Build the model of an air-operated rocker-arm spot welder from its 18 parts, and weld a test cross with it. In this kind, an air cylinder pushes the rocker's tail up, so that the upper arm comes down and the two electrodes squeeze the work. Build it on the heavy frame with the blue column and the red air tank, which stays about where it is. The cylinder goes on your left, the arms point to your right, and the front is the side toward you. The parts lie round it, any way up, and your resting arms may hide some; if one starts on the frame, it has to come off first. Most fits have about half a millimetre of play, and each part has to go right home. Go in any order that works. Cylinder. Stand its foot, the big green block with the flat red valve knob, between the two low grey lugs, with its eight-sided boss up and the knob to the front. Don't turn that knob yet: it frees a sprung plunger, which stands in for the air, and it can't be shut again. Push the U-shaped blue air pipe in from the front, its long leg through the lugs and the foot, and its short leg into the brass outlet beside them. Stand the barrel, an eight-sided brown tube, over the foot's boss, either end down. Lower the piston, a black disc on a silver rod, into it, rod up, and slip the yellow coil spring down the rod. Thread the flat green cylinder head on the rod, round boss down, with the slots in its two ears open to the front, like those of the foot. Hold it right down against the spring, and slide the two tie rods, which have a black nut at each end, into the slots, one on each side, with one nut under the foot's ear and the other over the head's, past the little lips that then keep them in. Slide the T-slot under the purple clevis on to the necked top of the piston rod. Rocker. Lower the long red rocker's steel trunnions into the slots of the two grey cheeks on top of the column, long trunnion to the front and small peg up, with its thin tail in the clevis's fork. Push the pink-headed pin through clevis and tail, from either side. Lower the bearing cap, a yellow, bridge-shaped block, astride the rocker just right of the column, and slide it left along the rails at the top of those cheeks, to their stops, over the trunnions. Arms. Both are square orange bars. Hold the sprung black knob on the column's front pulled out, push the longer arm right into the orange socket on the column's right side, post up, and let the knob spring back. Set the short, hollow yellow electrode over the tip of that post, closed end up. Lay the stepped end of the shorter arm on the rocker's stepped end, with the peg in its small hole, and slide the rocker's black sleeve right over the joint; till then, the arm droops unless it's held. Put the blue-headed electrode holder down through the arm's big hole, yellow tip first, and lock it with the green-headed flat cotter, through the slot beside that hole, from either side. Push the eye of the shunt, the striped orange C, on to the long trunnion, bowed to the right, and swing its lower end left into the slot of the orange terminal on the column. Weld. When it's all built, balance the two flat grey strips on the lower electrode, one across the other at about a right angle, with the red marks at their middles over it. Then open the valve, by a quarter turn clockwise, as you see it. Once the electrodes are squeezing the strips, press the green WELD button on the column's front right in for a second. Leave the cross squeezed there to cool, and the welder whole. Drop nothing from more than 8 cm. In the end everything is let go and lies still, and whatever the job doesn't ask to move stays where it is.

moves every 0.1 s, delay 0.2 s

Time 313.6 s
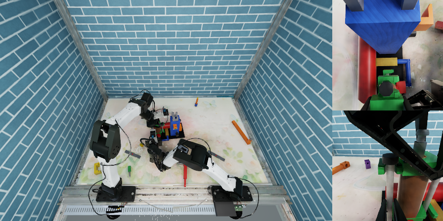C550 R477692371490502599600501510007 L487680375550586508514501401036

R500501504 L498505498
R500501503 L498505498
R500501502 L498505498
L498505498
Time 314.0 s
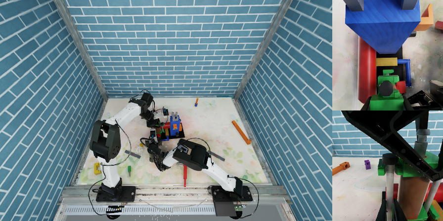C550 R477692371490502600600502510007 L487680375550586508514501401036

L498505498
L498505498
L498505498
L498505498
L498505498
L498505498
R500502500 L498505498
R500502502 L498505498
R500502503 L498505498
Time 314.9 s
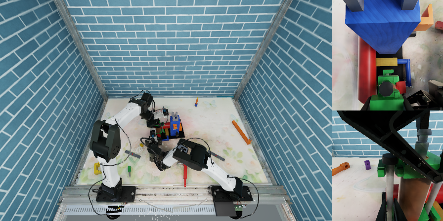C550 R477692372490501600600502510007 L487680375550586508514501401036

R500501503 L498505498
R500502501 L498505498
L498505498
L498505498
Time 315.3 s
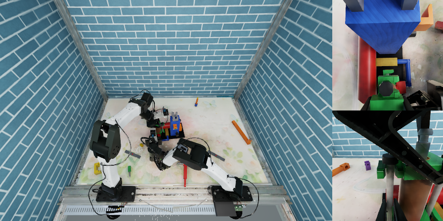C550 R477692373490501599599502510007 L487680375550586508514501401036

L498505498
L498505498
L498505498
L498505498
L498505498
L498505498
L498505498
R499502501501500499494 L498505498
R499503502502499499494 L498505498
R497503502502501499494 L498505498
R496502500502502500494 L498505498
R496501500 L498505498
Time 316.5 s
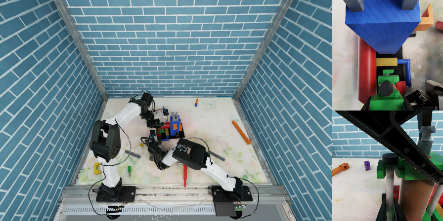C550 R476692373491500600600502509007 L487680375550586508514501401036

R497501498 L498505498
R497501498 L499505498
R497501498 L499505498
R497501498 L499505498
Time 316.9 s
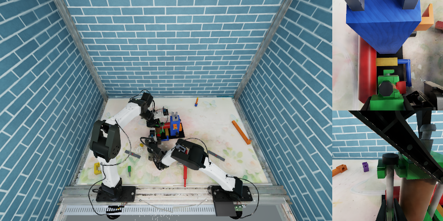C550 R476693374493499600600502507007 L487680375550586508514502401036

R497501498 L499505498
R497501498 L499505498
R498501499 L499505498
L499505498
L499505498
L499505498
L499505498
L499505498
L499505498
L499505498
L499505498
L499505498
L499505498
R499501500500499499514 L499505498
R499501500500499499506 L499505498
L499505498
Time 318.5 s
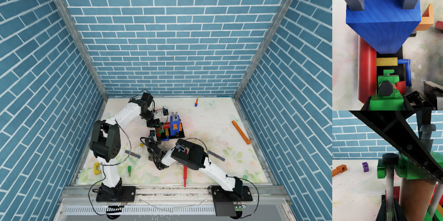C550 R476693374493499600600502507009 L487680375550586508514501401036

R502499500 L499505498
R502499500 L499505498
R502499500 L499505498
R502499500 L499505498
